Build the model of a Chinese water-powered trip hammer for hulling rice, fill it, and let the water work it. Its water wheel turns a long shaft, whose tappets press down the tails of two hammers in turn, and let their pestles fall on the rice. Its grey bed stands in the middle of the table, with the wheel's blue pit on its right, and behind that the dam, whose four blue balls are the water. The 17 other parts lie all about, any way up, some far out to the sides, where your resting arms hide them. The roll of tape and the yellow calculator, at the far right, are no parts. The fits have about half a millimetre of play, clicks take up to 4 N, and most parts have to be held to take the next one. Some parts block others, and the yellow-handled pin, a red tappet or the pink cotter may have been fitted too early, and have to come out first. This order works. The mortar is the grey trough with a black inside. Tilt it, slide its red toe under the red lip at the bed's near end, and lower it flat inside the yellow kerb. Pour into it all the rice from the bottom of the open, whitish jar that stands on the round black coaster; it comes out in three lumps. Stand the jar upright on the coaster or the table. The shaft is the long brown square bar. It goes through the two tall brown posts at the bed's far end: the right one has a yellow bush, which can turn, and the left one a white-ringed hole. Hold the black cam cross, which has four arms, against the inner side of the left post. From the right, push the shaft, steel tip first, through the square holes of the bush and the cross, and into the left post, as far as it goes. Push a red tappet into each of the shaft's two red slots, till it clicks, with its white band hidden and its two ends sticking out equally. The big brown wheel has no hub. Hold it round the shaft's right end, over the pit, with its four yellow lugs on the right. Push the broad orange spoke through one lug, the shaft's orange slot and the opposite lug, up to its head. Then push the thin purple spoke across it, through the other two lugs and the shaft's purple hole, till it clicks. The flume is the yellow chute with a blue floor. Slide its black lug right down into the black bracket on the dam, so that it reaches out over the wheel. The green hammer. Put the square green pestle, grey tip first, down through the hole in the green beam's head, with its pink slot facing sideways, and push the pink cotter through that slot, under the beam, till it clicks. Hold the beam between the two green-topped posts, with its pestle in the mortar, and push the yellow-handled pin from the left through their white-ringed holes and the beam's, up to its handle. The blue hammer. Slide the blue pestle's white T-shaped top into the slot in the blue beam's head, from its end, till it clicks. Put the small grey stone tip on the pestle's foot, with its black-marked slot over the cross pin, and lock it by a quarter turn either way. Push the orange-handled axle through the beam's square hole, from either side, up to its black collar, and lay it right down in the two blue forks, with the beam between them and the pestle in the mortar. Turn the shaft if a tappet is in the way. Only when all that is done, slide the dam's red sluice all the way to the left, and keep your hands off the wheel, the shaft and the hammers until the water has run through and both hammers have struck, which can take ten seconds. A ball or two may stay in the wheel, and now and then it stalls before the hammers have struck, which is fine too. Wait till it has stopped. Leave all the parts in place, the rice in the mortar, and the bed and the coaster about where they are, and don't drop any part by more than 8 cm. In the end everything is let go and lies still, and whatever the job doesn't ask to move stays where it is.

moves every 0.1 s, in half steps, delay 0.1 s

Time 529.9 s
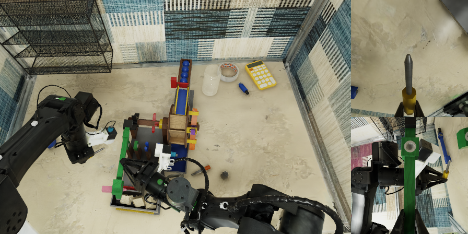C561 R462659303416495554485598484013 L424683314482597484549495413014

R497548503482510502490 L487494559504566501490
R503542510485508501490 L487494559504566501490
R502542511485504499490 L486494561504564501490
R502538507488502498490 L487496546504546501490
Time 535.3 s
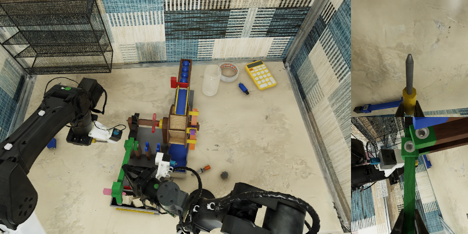C561 R461672304419511558493596473013 L424683330476597501489498401014

R499506508504502495490
R498508510
R497506508
R497510508
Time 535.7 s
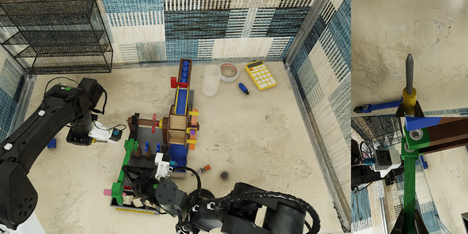C561 R461674304419514558496596472013 L424683330476597501489498401014

R498506510
R498506512504502500490
R499504515
R500498513
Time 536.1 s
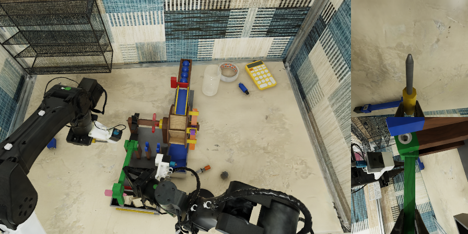C561 R461677304420515557498596472013 L424683330476597501489498401014

R498498512
R498496510
R498496510
R498496510
R498496510
R498494510
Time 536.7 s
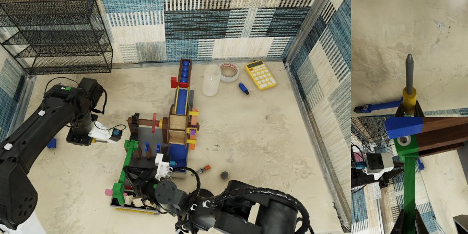C561 R461677304420515557498596472013 L424683330476597501489498401014

R499494508
R498494506
R498494506
R499492504
